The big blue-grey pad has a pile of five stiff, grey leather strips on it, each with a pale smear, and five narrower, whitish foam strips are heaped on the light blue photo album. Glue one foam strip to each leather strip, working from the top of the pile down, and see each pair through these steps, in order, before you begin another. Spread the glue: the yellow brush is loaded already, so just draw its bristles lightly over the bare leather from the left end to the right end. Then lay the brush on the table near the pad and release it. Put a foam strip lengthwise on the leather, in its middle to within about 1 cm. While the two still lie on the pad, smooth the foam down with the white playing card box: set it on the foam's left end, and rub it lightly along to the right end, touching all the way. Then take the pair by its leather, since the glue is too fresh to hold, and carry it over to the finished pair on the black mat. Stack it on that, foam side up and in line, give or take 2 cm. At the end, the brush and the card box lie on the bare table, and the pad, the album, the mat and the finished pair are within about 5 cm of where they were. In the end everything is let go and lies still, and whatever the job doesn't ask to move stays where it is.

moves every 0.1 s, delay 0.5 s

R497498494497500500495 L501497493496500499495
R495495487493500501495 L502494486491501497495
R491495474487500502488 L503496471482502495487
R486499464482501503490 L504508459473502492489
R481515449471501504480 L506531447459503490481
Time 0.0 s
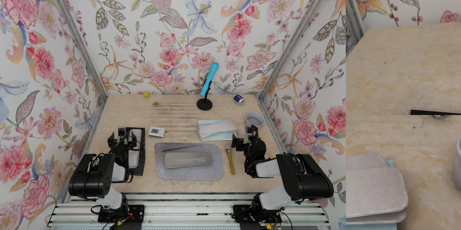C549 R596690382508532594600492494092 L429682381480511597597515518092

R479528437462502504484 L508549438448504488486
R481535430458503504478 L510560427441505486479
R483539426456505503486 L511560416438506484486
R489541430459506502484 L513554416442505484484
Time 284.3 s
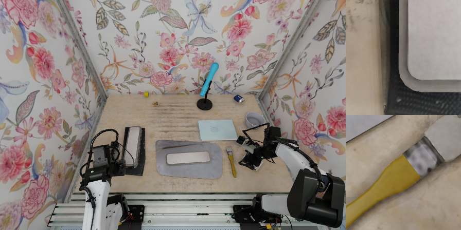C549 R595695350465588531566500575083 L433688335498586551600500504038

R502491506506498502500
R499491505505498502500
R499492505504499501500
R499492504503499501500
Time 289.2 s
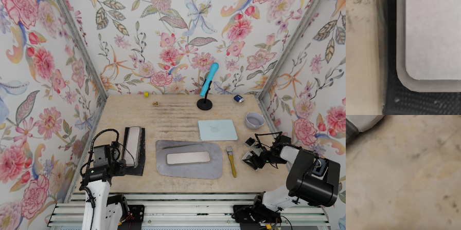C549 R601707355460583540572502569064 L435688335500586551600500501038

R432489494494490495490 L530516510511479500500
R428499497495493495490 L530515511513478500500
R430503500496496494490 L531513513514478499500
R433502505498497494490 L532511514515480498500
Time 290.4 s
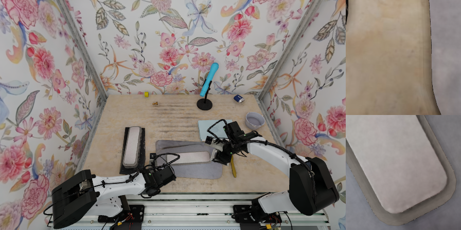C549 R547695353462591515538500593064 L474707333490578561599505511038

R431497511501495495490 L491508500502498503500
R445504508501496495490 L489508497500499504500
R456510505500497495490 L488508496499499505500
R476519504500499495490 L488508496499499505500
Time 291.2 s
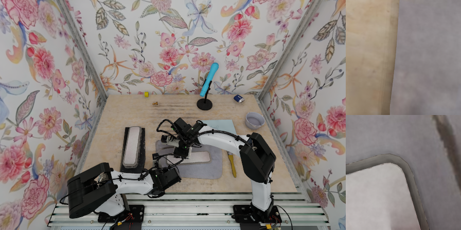C549 R499697359467594510520497598064 L479710337491574567598496517038

R497508507 L489507495497500505500
R497505507 L489507495496500506500
R496504507 L489507495496500506500
R496504506 L490506495496500506500
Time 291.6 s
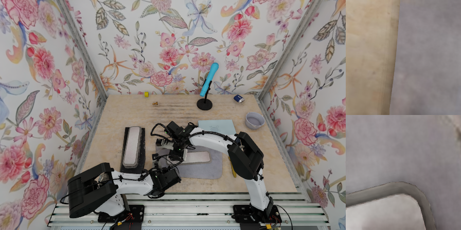C549 R497703358471595508520498598064 L479710338491572569598495518038

R497504506 L490507494496500506500
R497503505 L490507494496500506500
R498503505 L490507495496500506500
R497503505 L490506495496500505500
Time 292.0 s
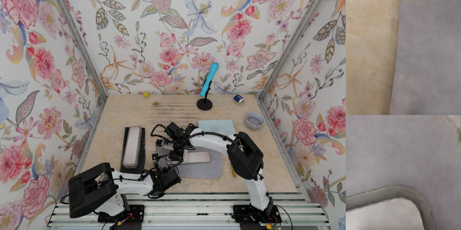C549 R497704358470595508520498598064 L479710338492572569598495518038

R497503504 L490507494496501505500
R501502504 L490507494496501505500
R507502503 L490507494496501505500
R516503502 L490507494496501505500
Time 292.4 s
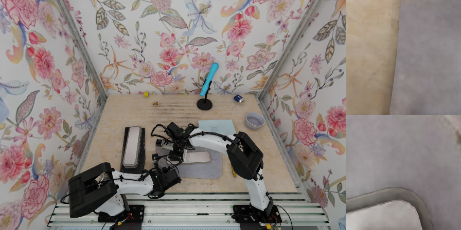C549 R497704359470595509520497598064 L479710338491572569598495518038

R526503499 L490507494496501505500
R538502499 L490507494496501505500
R549502499500500496490 L490506494496501505500
R558502499499500494490 L490507494496501505500
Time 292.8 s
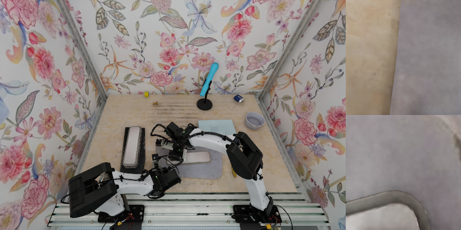C549 R496704359469595509520497598064 L479710338491572569598495518038

R560502496499500493490 L490506494496501505500
R559503493498498493490 L490507494496501505500
R558503490498498493490 L490507494496501505500
R558503489497497493490 L490507494496501505500
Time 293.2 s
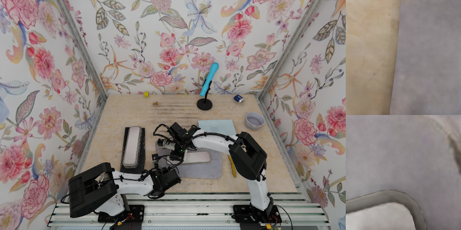C549 R499704360463592511520496598064 L479710338491572569598495518038

R558503488497497493490 L490507494496501505500
R557503487496497493490 L490507494496501505500
R557504485496497493490 L490506494496501505500
R556504484496497493490 L490506494496501505500
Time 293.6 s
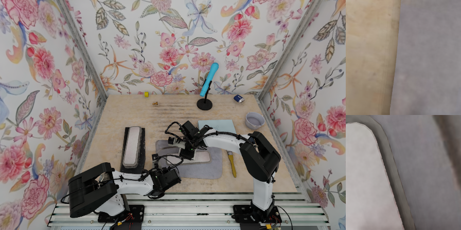C549 R513704362464592513522495597064 L479710338491572569598495518038

R556504483496497493490 L490507494496501506500
R554504483496496493490 L490507494496501506500
R549505482496496494490 L490507494496501505500
R543505481495496494490 L490506494496501505500
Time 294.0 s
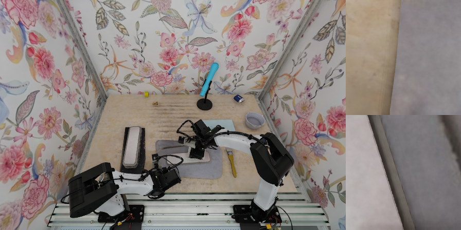C549 R526704363464592514523494597064 L479710338491572569598495518038

R538505480495496494490 L490507494496501505500
R533505480495497493490 L490507494495501506500
R531505479495497493490 L490507494495501505500
R529505479494498493490 L490506494496501505500
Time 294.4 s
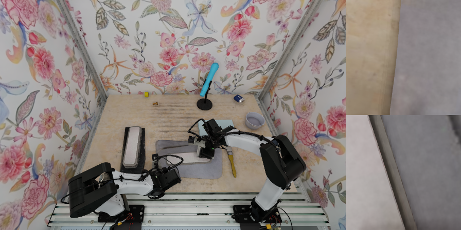C549 R538704363464592515523493597064 L479710338491571569598495518038

R528506479494498493490 L490506494496501505500
R528506479494498493490 L490507494495501506500
R528506479494498493490 L490507494495501505500
R528506478493499493490 L490507494496501506500
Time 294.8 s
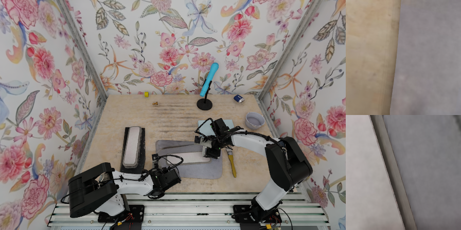C549 R544704364464592516522492597064 L479710338491571569598494518038

R525506478493499493490 L490507494496501506500
R522506478493499493490 L490506494495501505500
R520506478494499493490 L490507494495501505500
R519506478494499493490 L490507494495501505500
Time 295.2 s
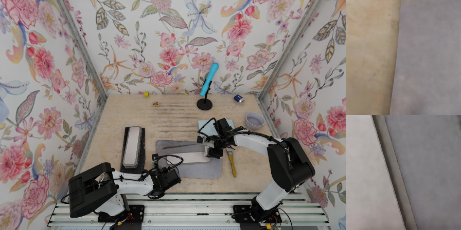C549 R547704364463592516521492597064 L479710338491571569598494518038

R519507478493499493490 L490507494496501506500
R500500500500500500490 L490507494496501506500
R500500500 L490507494495501505500
L490507494495501506500
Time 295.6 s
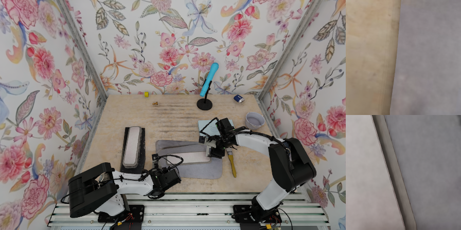C549 R549704364463592516521492597064 L479710338491571569598494518038

L490507494495501506500
L490507494495501505500
L490506494496501505500
L490507494495501506500
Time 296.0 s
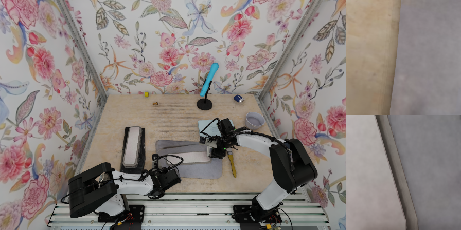C549 R549704363463592516521492597064 L479710338491571569598494518038

L490507494495501506500
L490506494496501505500
L490507494495501505500
L490507494495501506500
L490507494495501506500
R498492500500502501490 L490507494495501505500
R497485500500503501490 L490507494495501505500
R495466500500507503490 L490500494495501505500
R493448501501510505490 L490493494495501505500
R511443500503515508490 L491478496495501506500
R528444500505518512490 L495463500496501504500
R547464494504519513490 L502460505492514503518
R558485489501519513490 L505465507487527503518
R557497485500516513490 L504476506481539506528
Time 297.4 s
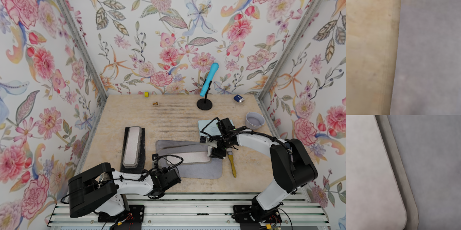C549 R551702362467593514527495596064 L478710337491572569598496518038

R554497488502512514490 L509482504478547507519
R551492492506510514490 L516484503479549505523
R548489495508508514490 L520483501481547502513
R538488496509505512490 L519486499486539500512
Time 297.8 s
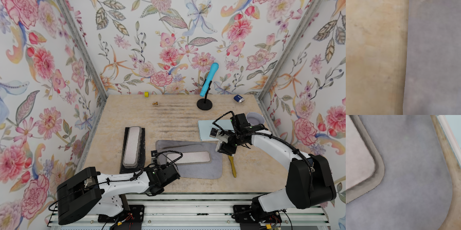C549 R568691362467590527549492587064 L476701338493577564599499512055

R530488497509503511490 L516488498490531499506
R516490500508500510490 L512489498495521498500
R507491501507499509490 L510489500498513498500
R498489504507497508490 L509488503501508497500
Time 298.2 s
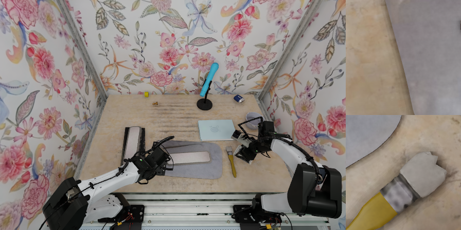C549 R591694357467589531568500573064 L474697340507589544597504475086

R493487506507496506490 L508487506502505497500
R491487507507496506490 L508486508503503496500
R491487508507497506490 L507486508503502496500
R492487508507497506490 L506488508503501496500
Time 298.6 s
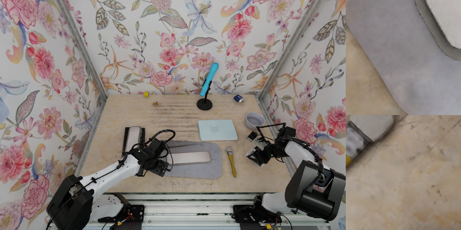C549 R603695355466587536574501568064 L476697338514594532589503454090

R492487508507498505490 L504493504502501498500
R493488507506498505490 L502496502
R495490507505499503490 L501497502
R497491506504499502490 L501497501
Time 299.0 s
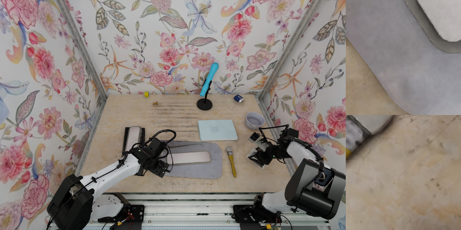C549 R603695354464586536573501568064 L477696339516594531587501451090

R499493504 L501498501
R500495503 L501498501
R501498501
hold
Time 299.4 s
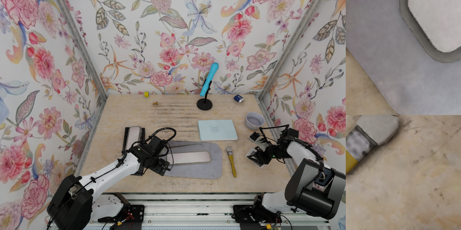C549 R601693355460583538572502570064 L478695340517593531587501450090

hold
hold
R501506500 L506500503500504501500
R501512500 L513501505499509503500
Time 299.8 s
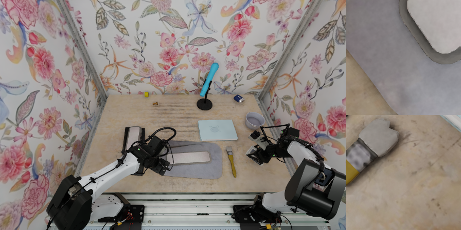C549 R601692356459582540571501570064 L478694340518593532586501450090

R501523499 L526504510496518507500
R500535498 L537509511493527510500
R499543496 L547512512491536514500
R500543497 L552513512489543516500
R501534500 L554513511488547517500
R501526501 L552514509487548518500
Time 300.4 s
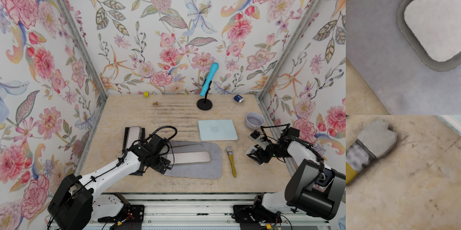C549 R601692357460581542571499570064 L481693342518593532584502445090

R501518501 L541515503487544518500
R500514498 L531516498487540518500
R499512496 L515516492488530516500
R498512494497500501490 L506515489489523514500
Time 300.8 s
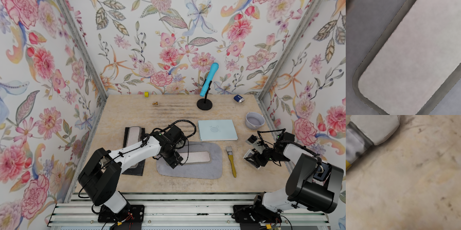C549 R600703356459582540571502570064 L500694351516597519557507418090

R497513493496500501490 L495514486491514511500
R497513493496500501490 L491513486492509509500
R497511493497501501520 L490513487493505508500
R499506496498501500520 L492513489494503507500
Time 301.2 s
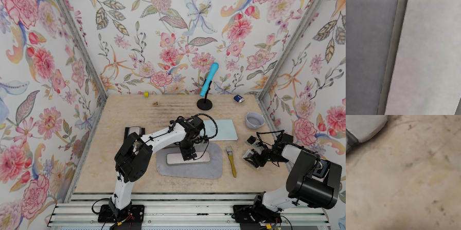C549 R602704358460581542571498570064 L517695359509599509520507402090

R500502499499501500514 L494513491495502506500
L494514491495502505500
L495512492496502504500
L496508495497501503500
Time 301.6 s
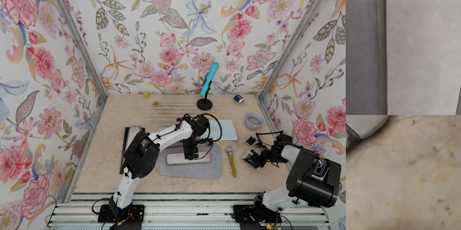C549 R601707356459582540571501570068 L517695358505600505510504401090

L497505496
L498504497
R501494500 L499502498
R501487500 L499501499
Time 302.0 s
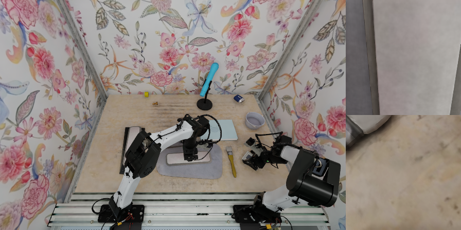C549 R601707356459582541571501570082 L516697356502600502508502400090

R501472500
R502458502
R502450502
R500451498
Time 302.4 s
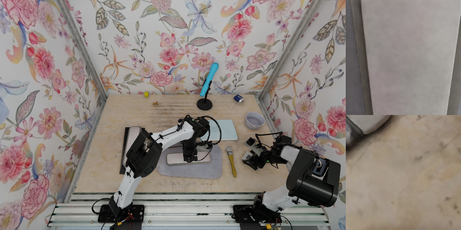C549 R601707356459582541572501570082 L516697356500600501507501400090

R497464494
R496474491497499501500
R496484492
R497489494
